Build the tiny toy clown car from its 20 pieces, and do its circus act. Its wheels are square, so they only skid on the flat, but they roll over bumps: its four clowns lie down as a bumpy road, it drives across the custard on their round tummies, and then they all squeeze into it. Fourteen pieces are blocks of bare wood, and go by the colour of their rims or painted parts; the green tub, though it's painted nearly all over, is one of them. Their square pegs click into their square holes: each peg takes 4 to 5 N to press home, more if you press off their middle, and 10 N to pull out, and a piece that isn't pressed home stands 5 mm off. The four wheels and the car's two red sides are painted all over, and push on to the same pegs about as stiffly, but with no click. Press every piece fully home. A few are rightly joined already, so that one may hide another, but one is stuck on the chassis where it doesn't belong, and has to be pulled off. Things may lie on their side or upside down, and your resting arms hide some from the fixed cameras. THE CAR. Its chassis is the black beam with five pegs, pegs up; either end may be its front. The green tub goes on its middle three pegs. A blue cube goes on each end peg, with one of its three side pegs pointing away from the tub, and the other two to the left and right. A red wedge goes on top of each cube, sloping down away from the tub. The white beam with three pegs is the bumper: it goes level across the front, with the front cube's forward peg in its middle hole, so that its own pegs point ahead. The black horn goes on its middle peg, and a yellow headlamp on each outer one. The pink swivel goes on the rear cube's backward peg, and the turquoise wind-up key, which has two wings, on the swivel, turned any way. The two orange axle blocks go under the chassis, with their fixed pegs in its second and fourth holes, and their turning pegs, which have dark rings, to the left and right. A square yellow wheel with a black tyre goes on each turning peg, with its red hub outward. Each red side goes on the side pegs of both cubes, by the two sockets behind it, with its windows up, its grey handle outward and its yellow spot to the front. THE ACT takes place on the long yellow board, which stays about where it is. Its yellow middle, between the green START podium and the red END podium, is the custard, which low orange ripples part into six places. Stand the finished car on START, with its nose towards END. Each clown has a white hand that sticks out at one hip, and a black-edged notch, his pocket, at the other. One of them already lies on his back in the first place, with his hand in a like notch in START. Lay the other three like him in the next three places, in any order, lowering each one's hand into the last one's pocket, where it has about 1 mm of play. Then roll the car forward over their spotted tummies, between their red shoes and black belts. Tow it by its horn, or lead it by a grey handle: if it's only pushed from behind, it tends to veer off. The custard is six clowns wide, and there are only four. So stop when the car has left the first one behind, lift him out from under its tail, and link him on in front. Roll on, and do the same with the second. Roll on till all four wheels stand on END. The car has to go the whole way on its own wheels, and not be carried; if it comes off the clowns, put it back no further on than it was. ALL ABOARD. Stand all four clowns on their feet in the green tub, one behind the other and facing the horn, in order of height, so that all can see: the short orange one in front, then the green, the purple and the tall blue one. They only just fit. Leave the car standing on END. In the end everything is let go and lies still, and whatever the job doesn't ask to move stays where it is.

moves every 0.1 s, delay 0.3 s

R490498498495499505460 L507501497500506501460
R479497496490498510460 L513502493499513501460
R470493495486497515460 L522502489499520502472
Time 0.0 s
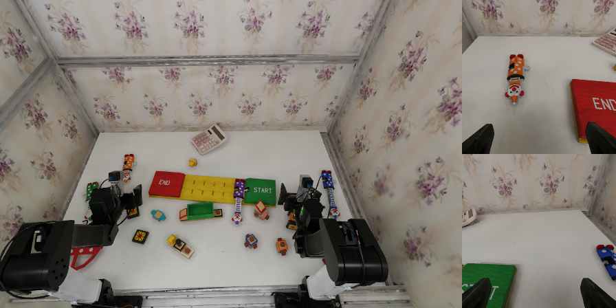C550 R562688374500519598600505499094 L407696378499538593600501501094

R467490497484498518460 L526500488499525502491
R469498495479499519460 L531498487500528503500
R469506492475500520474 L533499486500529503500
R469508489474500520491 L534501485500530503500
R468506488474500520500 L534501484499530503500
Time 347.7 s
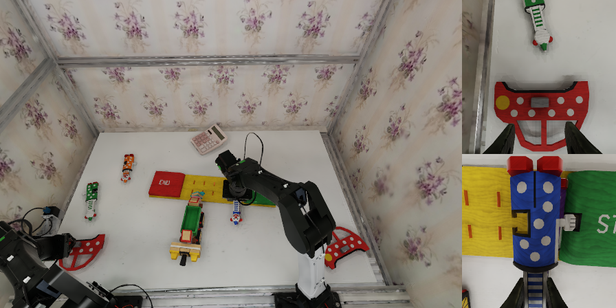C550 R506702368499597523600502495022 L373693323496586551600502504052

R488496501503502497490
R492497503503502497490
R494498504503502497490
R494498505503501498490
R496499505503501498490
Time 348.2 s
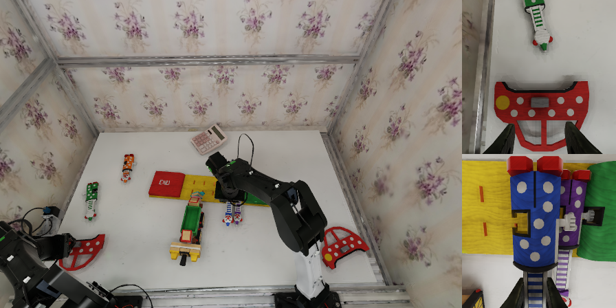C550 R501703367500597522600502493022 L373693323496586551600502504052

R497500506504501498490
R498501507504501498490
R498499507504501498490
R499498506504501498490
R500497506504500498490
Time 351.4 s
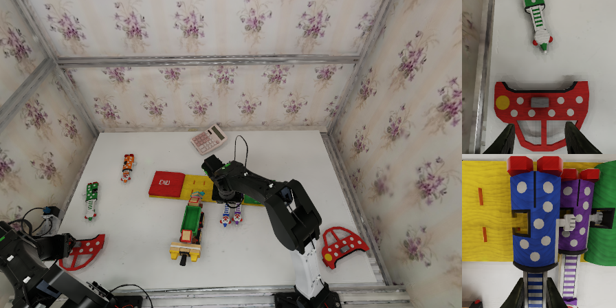C550 R499705368502597525600500491022 L373693323496586551600502504052

R502503502504501503490
R502500502503501502490
R501495502503501502490
R501494501
R502494500
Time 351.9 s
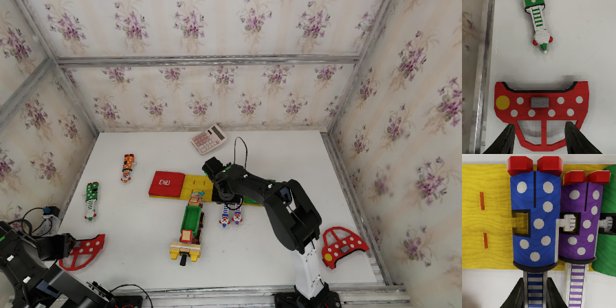C550 R498708369500596528600502491022 L373693323496586551600502504052

R503494499
R504495499
R504495498
R503495498
R503495498
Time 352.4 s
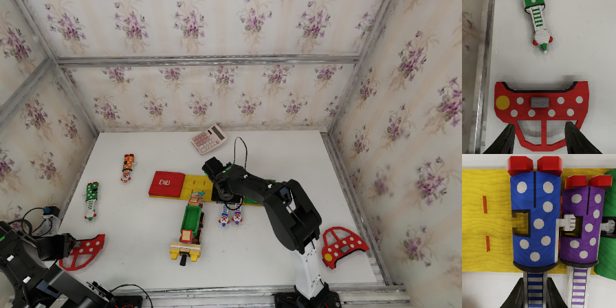C550 R498708370500596529600503491022 L373693323496586551600502504052

R503494498
R503494498
R504494498
R504494498
R504494498
R503494498
R503494498
R503494498
R504494498
R504494498
R503494498
R502493499
R502493499
R502493499
R502493499
R501493499
R501492499
R501493499
R501495499
R501496499
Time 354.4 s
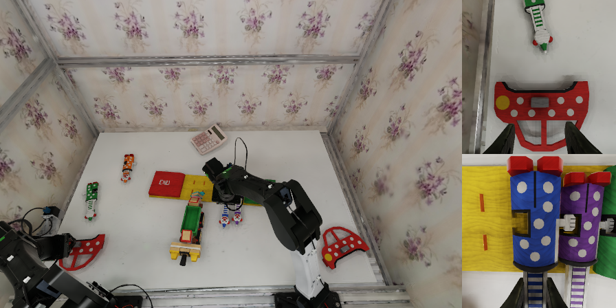C550 R498708370500596529600503491022 L373693323496586551600502504052

R501496499
R501496499
R501496499
R501496499
R502497499
R501498499
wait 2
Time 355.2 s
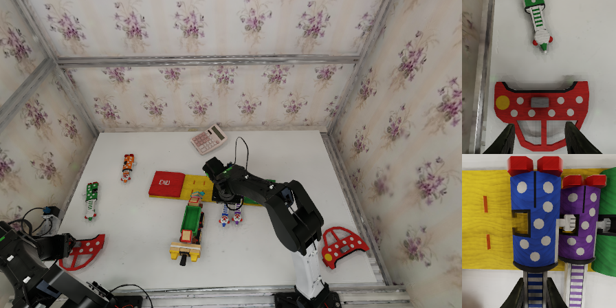C550 R498707369499595530599504490022 L373693323496586551600502504052

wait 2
R499500500
R500502499
R500504499
R500507498499500499490
R500508499498500499490
R500509499
R500511499498499498490
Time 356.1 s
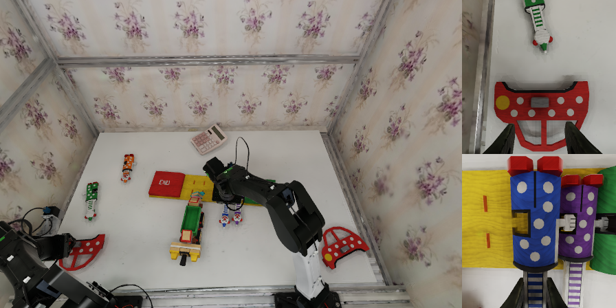C550 R499707369499595530599504490022 L373693323496586551600502504052

R500513498497499498490
R500515498497499497490
R501517498496499497490
R501519497496499497490
R501521497495499496490
R502522497495499496490
R501520497495499496490
R501517497496499497490
R501515498497499497490
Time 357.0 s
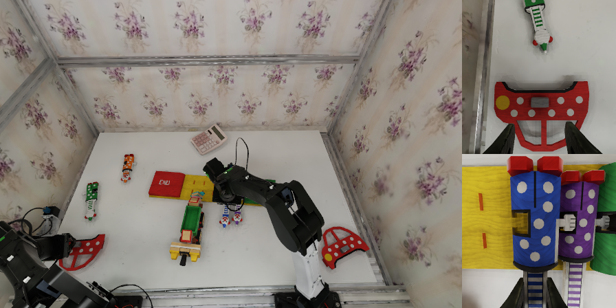C550 R499708369500596529599503490022 L373693323496586551600502504052

R500514498497499497490
R500514498497499497490
R501514498497499497490
R501514498497499497490
R501514498497499497490
R500514498497499497490
R500514498497499497490
R500512498497500498490
R500509499
R500508499
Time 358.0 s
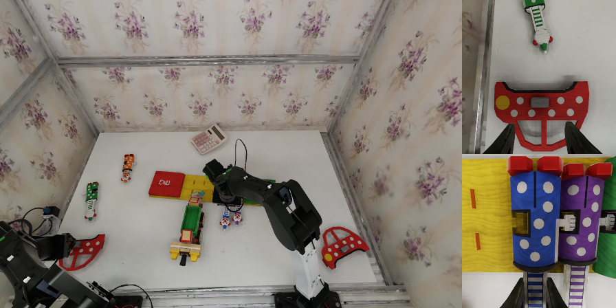C550 R499710368501596528599501490022 L373693323496586551600502504052

R500508499
R500508499
R500507499
R500504499
R501502498
R501502498
R501503498
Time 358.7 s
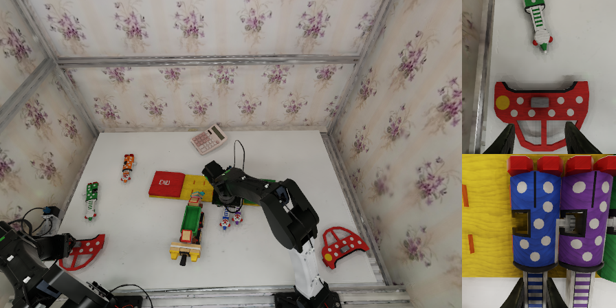C550 R499712369502596527600500490022 L373693323496586551600502504052

R501502497
R501503497
R501502497
R501502497
R501502497
R501503497498499500516 L499507498
R501502498498499500516 L499514495
R500495495498499499514 L500519497
R499486493 L501521499
R498478493 L499516503
R498472493 L498513505
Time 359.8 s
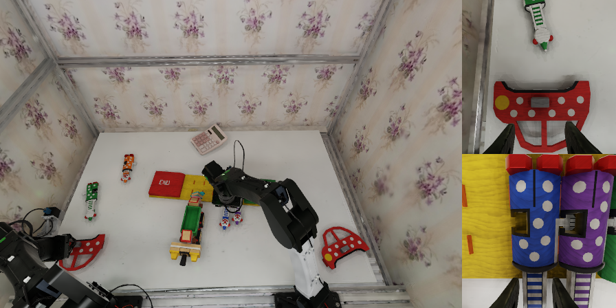C550 R499713368503596526600500490036 L373695322496586550600501505052

R497463491 L497508505
R498455489502500502500 L498506503
R510454486500499503516 L499505501
R524457483498497502516 L500505500
R526468484497497502508 L501505500
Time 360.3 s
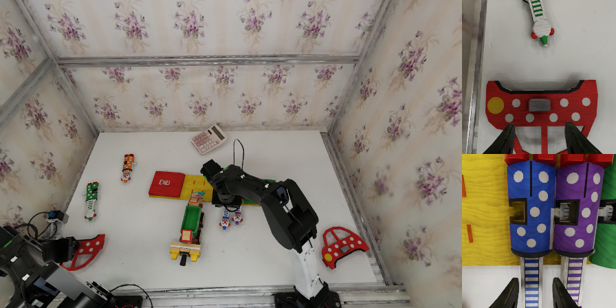C550 R500709366506597523600496491036 L373699323496586551600502504052

R535482481494495500500 L502505499
R540492478491493499500 L502505499
R543496475490491499500 L502505499
R543494476491490500500 L502505499
R542492476491489501500 L502505499
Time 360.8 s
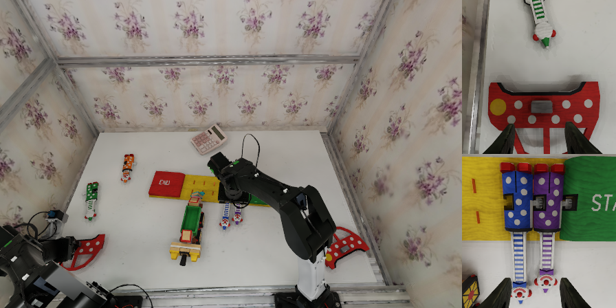C550 R507697362504598522600498492051 L372699323496586551600503504052

R540493477491489501500 L502505499
R540494476491489501500 L501504499
R541496475491488501500 L500503500
R540496475491488502500
R540495474490488502500
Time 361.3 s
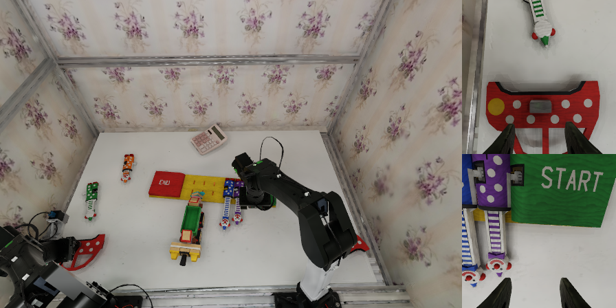C550 R525698355506599510600494498051 L373700323496586551600502504052

R540496474490488502500
R539496474490488501500
R539497473490488501500
R539496472490487501500
R539496472490487502500
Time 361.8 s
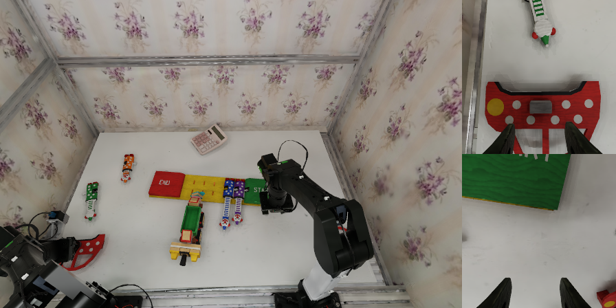C550 R542698349507600500600494507051 L373700323496586551600502504052

R540496472490487501500
R540497472490487501500
R539497472490487501500
R540497471490487500500
R540496471490487500500
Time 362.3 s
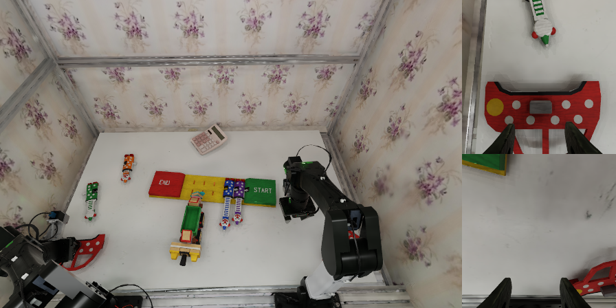C550 R560698342507599488599495516051 L373700323496586551600502504052

R540496471490487500500
R540496472490487500500
R540497471489487501500
R536498472489487501500
R532499474489488501500
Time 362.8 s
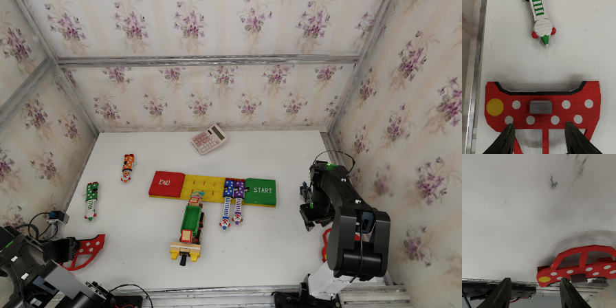C550 R576698336510597479597495524051 L373700323496586551600502504052

R525500477490488502500
R520501480491490502500
R513500484493492502500
R510500486493493502500
R508501487494494503500
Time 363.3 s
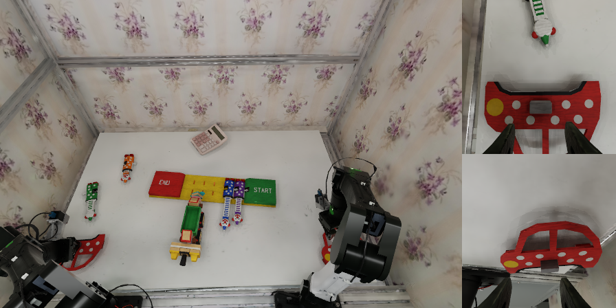C550 R591698329514595472594496533051 L373700323496586551600502504052

R508501488495495503500
R508500489496496502500
R505500491497496502500
R502502492497496502500
R501505492498497502500
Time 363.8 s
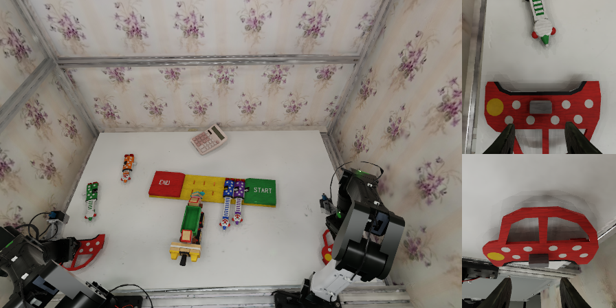C550 R596698326515593467593498537051 L373700323496586551600502504052

R500507491498498502500
R499507491498498502500
R498505492497498503500
R498503493498498503500
R497502493498499503500
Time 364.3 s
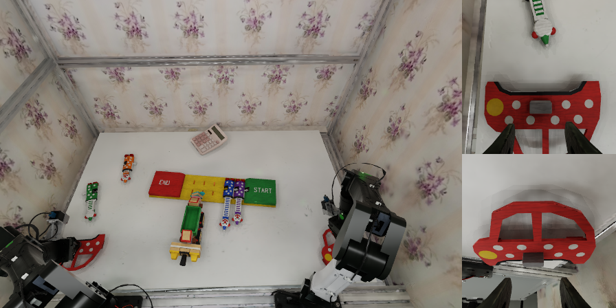C550 R598699325516593467592498539051 L373700323496586551600502504052

R497501493498499502500
R497501493498499502500
R497501493498499502500
R496501493498499503500
R496501493498499503500
R496501493498499503500
R496501493498499503500
R496501493498499503500
R496501493498499503500
R496501494
R496500495
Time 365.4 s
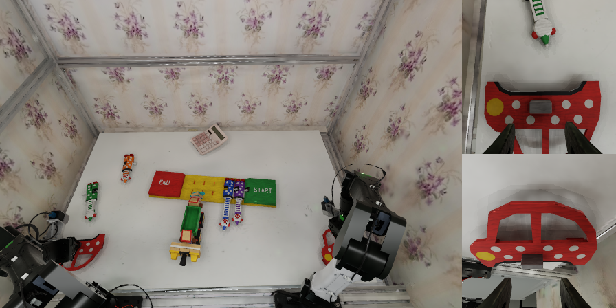C550 R598700324516593467592498540051 L373700323496586551600502504052

R497500496
R497500496
R497500497
R496500497
R496500497
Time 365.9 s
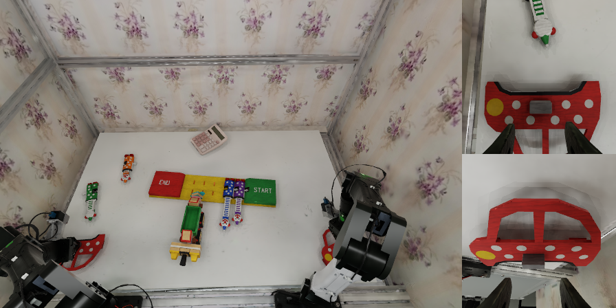C550 R598700324516593466591499541051 L373700323496586551600502504052

R496500497
R496500497
R496500497
R497499497
R498499498
R498499499
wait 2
R500506497 L501506503
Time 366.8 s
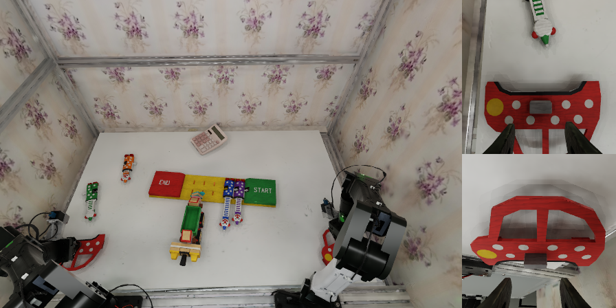C550 R598700323515592465591500541051 L373700323496586551600502504052

R501512496 L501513507
R502516496 L500516509
R505516499503500498500 L496514509
R506514502503500498500 L492509509501498503500
R507512503503500498500 L491506508502498504500
R506507506504500498500 L492503505501498503500
R505505506503500498500 L493501503501498503500
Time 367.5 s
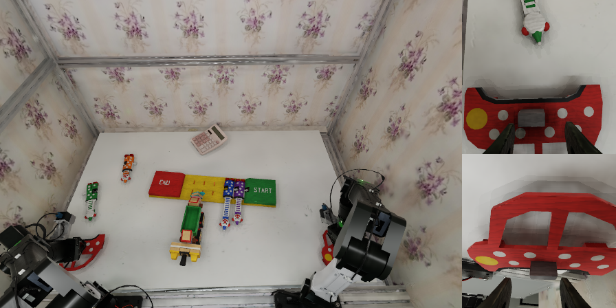C550 R597705319513592463591503540051 L375706325499586550600499503052

R504503505 L494499502
R504502504 L495499501
R503502504501500499460 L496499500499499502460
R503502504501500499460 L497500500499499502460
R503502503501500499467 L497500500499499501468
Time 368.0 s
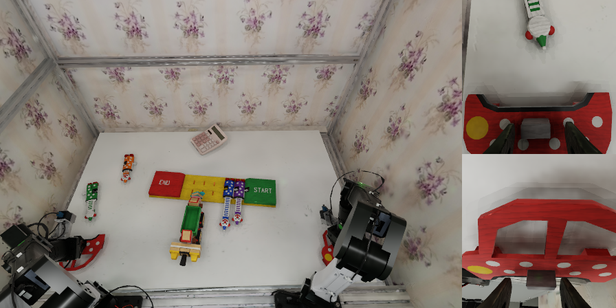C550 R597706320514592464592502540051 L374707327498586552600500504052

R503502503501500499474 L497500499499499501473
R503502503501500499474 L497500499499499501473
R503502503501500499474 L497500499499499501473
R503502503 L497500499
R503502503 L497500499
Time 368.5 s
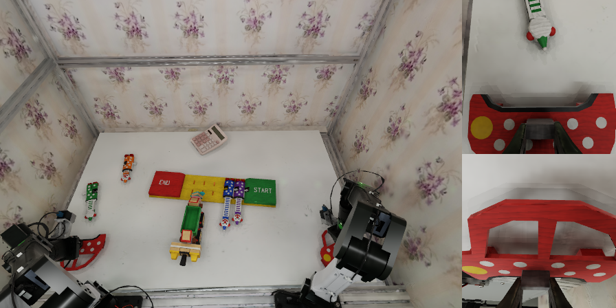C550 R598706320514592464591501540028 L373707327497586552600501504028

R503502503 L497500499
R502502503 L497500499
R502502503 L497500499
R502501503 L497500499
R503489503 L498487499
R503476504 L498473499
R494465509506499501490 L504462501498498496490
R483456512510497502490 L512454506499496492490
R467461513515496505490 L523463507497494485490
R457467515518495508490 L532474505494491479490
R463478512514497508490 L529485501494492481490
R462484511515498510490 L528488501494491479490
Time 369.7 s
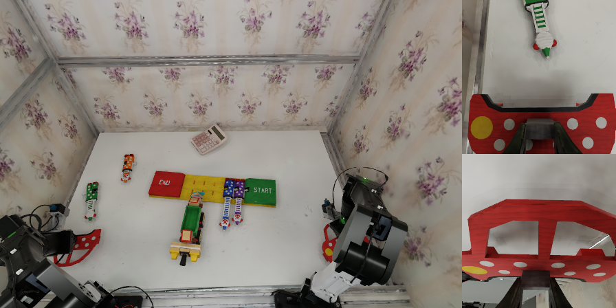C550 R597700323515594471591498542028 L373697328497587549600499507028

R459487511516497511490 L529487502494489478490
R464488509514498509490 L524486504496491482490
R461486511517497510490 L527484507497491481490
R459486513518497512490 L530483508497490478490
R464488510515497510490 L526484508498492481490
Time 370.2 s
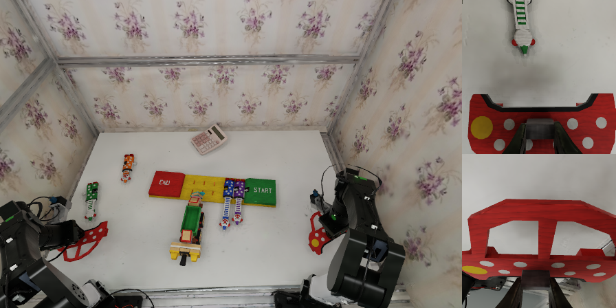C550 R582692328507599492587498550028 L382692330512591540596478519028

R461485511517496512490 L528483508497491480490
R458485511518495514490 L531483508496490478490
R465487509515496512490 L527484508498492481490
R461486512516495514490 L529484508496491479490
R458486516518494515490 L532483509494489478490
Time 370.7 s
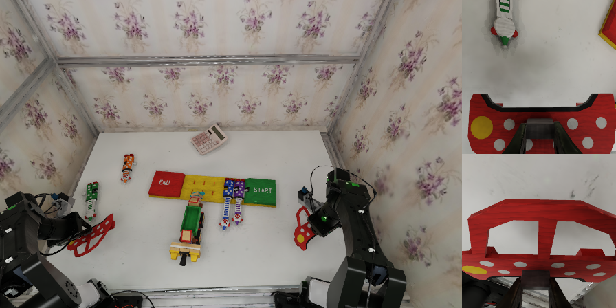C550 R571689331497600507584499555028 L388690332524590536588465531028

R465489514515495513490 L527484508496492481490
R462487517516494515490 L529484508494491481490
R459486522517493517490 L531484507492489479490
R465488519515494514490 L527485507493491483490
R461487521516492516490 L529486507491490482490
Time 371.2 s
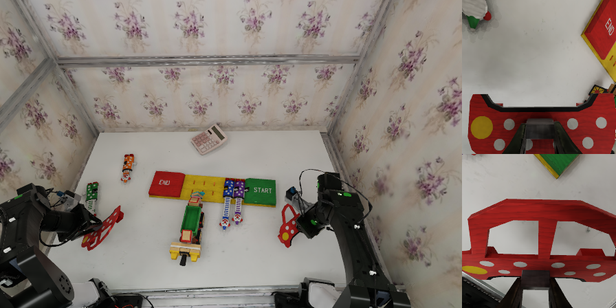C550 R559687333483596521578501562028 L396688335537587532577452543028

R458486524517491517490 L530486507489489481490
R464486521515492515490 L526487506492491483490
R461486523516491517490 L527487506490490482490
R458486526517489519490 L529487506487489482490
R463488523514491516490 L526488506489492484490
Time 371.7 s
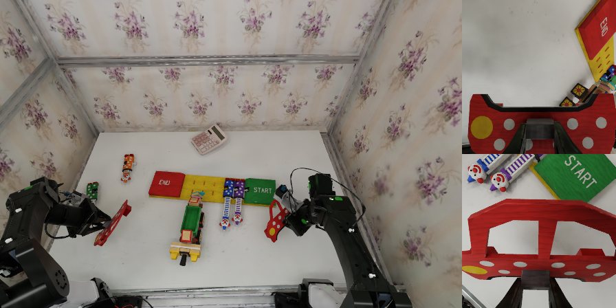C550 R547688337467590529571504570028 L404687337547585525563448557028

R458488523514489517490 L527489506487491484490
R455487524515488519490 L528489505485489483490
R461487520514489517490 L524488504488491485490
R458486517514488518490 L527489504486491484490
R454483516515486520490 L528489505483490483490
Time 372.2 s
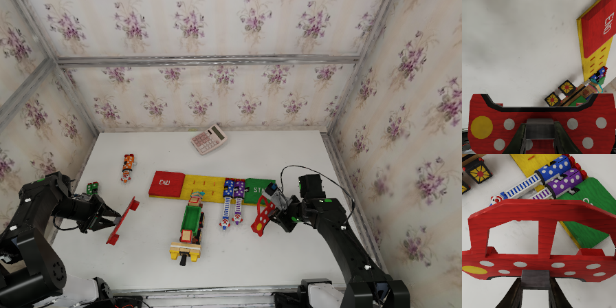C550 R535689343449579533560505580028 L412687340557581517549451572028

R447484511516482522490 L532491506479489482490
R445484507516480524490 L534492506477489481490
R446481502516480524490 L534491505476488481490
R447478499516479524490 L534490506476487481490
R447479494516479524490 L534490506476487481490
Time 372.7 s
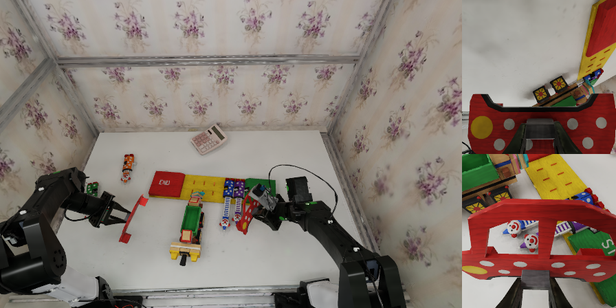C550 R522692346433568530547507588028 L419689342565576507537460584028

R447482491515479523490 L534490506477487481490
R458482492513483519490 L526489505482489484490
R461485498511489516490 L529491506482488484490
R462489504511493513490 L533495508481488483490
R470489505509496510490 L528494506485490485490
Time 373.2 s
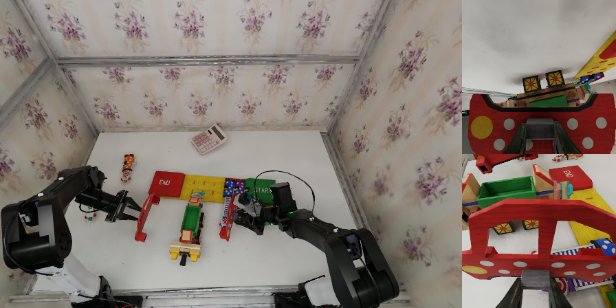C550 R506695342415550518524506597028 L430692344575566495522481596028

R474488505507497509490 L528500502488492488490
R480483508508500508490 L526502499492494490490
R481485509507500507490 L526504498494495491490
R483486506506500505490 L522500499496496492490
R484486505505500505490 L519498500497496492490
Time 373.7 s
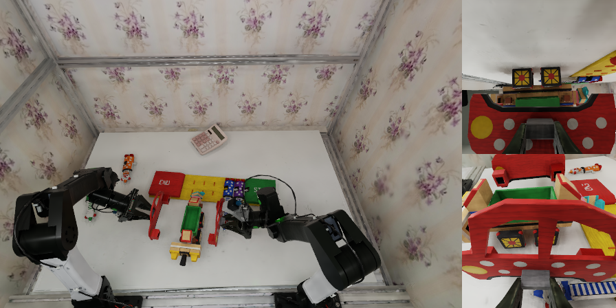C550 R496698340411543513516504599028 L438694346581558493512495599028

R485484506506500505490 L517495500498496493490
R485485507505500505490 L517494499498497493490
R486484507505500505490 L516492498498498493490
R488483507505500505490 L513489499499498493490
R489481507506500506490 L513488497499498493490
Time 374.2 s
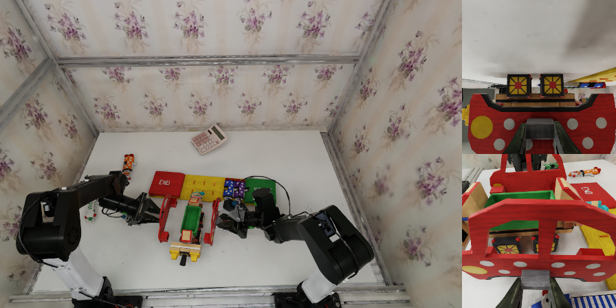C550 R492700340410542513516503599028 L445700345582556493510498599028

R490481508506499506490 L514488496499498493490
R490481507506499506490 L515487495499499493490
R490482506506499505490 L513486496499499493490
R490481506506499505490 L509485497499499493490
R491481506506499505490 L507485497499499493490
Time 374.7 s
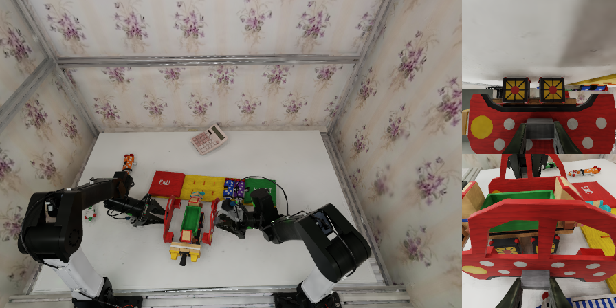C550 R491700341410542514517504598028 L448701346582557493509498600028

R491481506506499505490 L506485496499499493490
R491481506506499505490 L506485495499499493490
R491481506506499505490 L506485495499500493490
R491481506506499505490 L506485494499500493490
R491481506506499506490 L506485494499500493490
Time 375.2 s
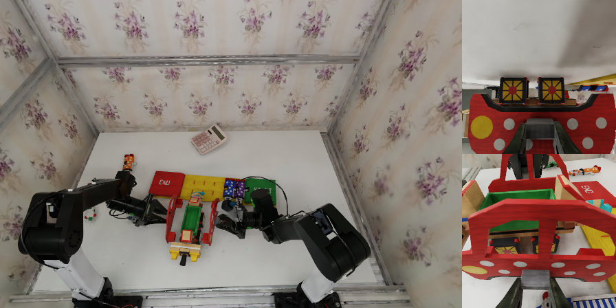C550 R491700341411542514517504598028 L449701346582557494508498600028

R491481506505499505490 L506485495499500493490
R493484505504499504490 L506485495499500493490
R495487504503499503490 L506485495499500493490
R496489503503499503490 L506485495499500493490
R496489502503499503490 L506485494499500493490
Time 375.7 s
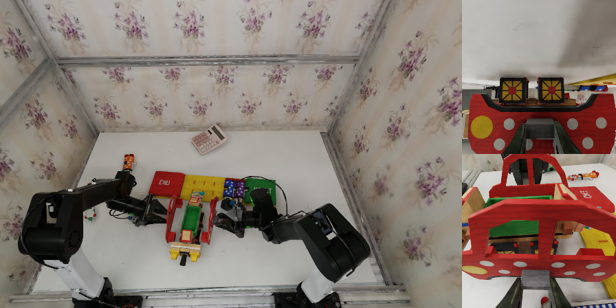C550 R490699341410540515517502599028 L449701346582557494508498600028

R496489502503499503490 L505486495499500494490
R496489502503499503490 L504490495498500495490
R496489502503499503490 L503494495498500496490
R496490502502499503490 L503495495498500497490
R496490502502499503490 L503495495498500497490
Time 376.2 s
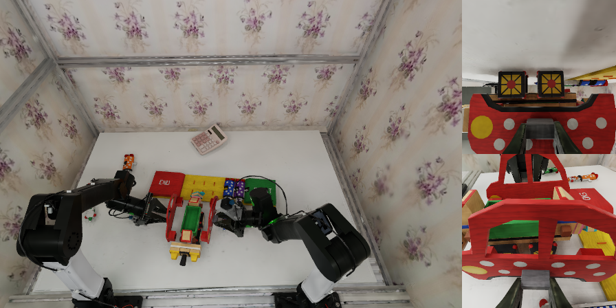C550 R490698342410540515517501599028 L450699346584554495508497600028

R497491501502499502490 L502496495498500497490
R498493500 L502495496498500497490
R498494500 L502495496498500497490
R498494500 L502495496498500497490
R498494500 L502495496498500498490
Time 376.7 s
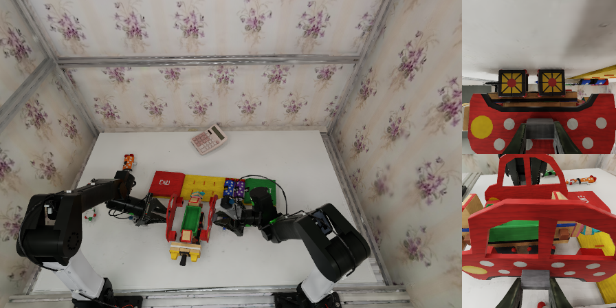C550 R490697342409539516517500599028 L450699346585553495508497600028

R498494500 L502496496
R498494500 L502496497
R498494500 L502496497
R499495499 L502496497
R499496499 L502496497
R499497498 L502496497
R500498499 L502496497
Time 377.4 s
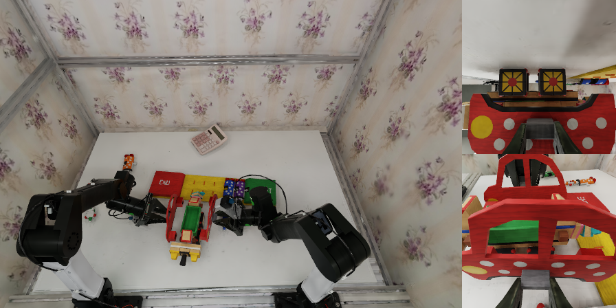C550 R489696343409538516517500599028 L450699346585553494508498600028

R500498499 L501497497
R500498499 L501498498
R500498499
R500498499
R500498499
